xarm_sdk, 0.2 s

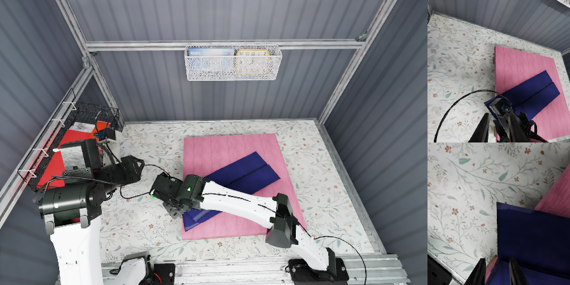R 202 191 149, 32 26 -91, 66 -75 1, 27. L 227 280 373, 74 -25 -63, 1 -93 37, 22. Camera -111 73 882, 63 -2 -78, -3 -100 0
right.set_servo_cartesian([202.5, 191.1, 149.1, 179.1, -24.0, 41.3])
right.set_gripper_position(247)
left.set_servo_cartesian([227.4, 280.4, 373.4, 149.2, -43.0, 22.8])
left.set_gripper_position(202)

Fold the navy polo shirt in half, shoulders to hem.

right.set_servo_cartesian([220.7, 200.6, 125.3, 179.1, -23.6, 41.5])
right.set_gripper_position(252)
left.set_servo_cartesian([227.4, 280.5, 373.4, 149.2, -43.0, 22.8])
left.set_gripper_position(209)
